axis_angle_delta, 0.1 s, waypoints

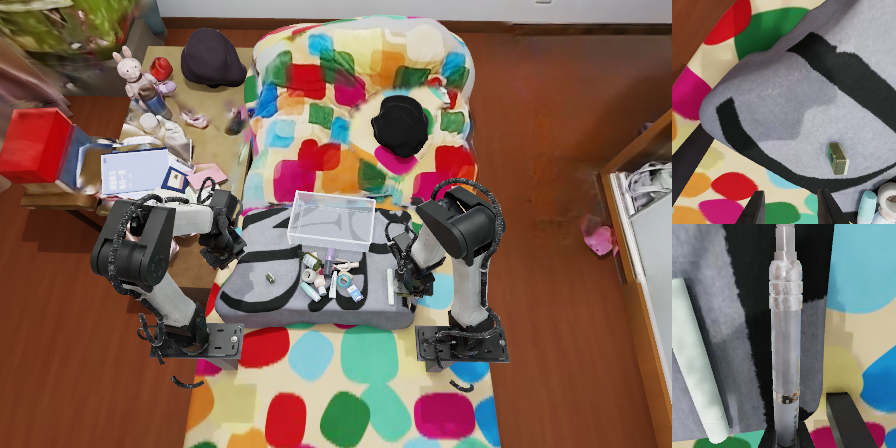R 169 -224 46, 4 -4 -100, -10 -99 4, 10. L 219 271 137, 0 0 -100, 70 -72 -1, 28. Camera -188 -24 1132, 47 1 -88, 1 -100 -1

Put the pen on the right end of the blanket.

right position: 2.0 1.4 -2.2; rotation: 0.57 -0.50 0.65 7.5; gripper: 0.0
left position: 0.0 0.0 0.1; rotation: -0.42 0.85 0.32 0.8; gripper: 2.8
